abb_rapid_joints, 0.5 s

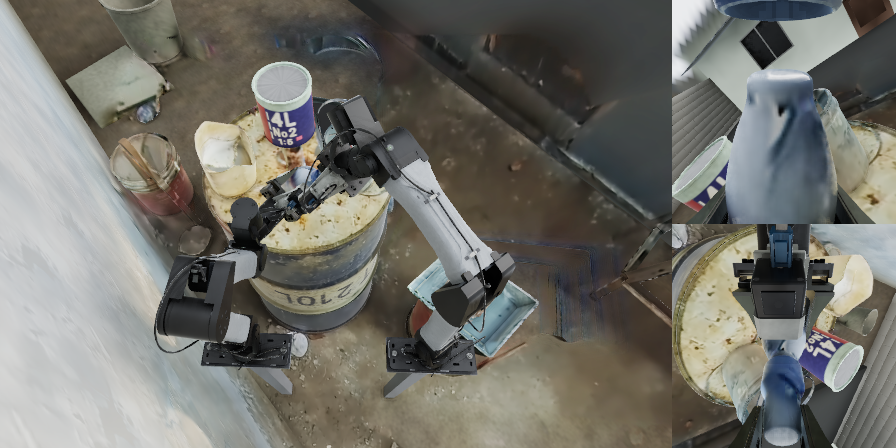R joints 37 93 109 -71 -7 -104, 301 32 1186, 39 45 -81, 47 66 59, 26. L joints -6 80 20 62 31 36, 356 96 1073, 80 -60 2, -47 -64 -60, 61. Camera -181 -3 1861, 47 2 -88, 3 -100 0
T_ROB_R: MoveAbsJ [37.1,92.9,109.4,-70.8,-6.9,-104.0], vmax, fine, tool0;
T_ROB_R: g_MoveTo 25.5;
T_ROB_L: MoveAbsJ [-5.7,80.1,20.0,61.5,31.5,36.4], vmax, fine, tool0;
T_ROB_L: g_MoveTo 61.2;

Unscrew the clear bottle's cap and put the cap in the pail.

T_ROB_R: MoveAbsJ [32.9,87.5,105.3,-70.4,-10.7,-87.7], vmax, fine, tool0;
T_ROB_R: g_MoveTo 0.0;
T_ROB_L: MoveAbsJ [-6.5,79.5,21.2,60.8,27.5,34.5], vmax, fine, tool0;
T_ROB_L: g_MoveTo 21.8;
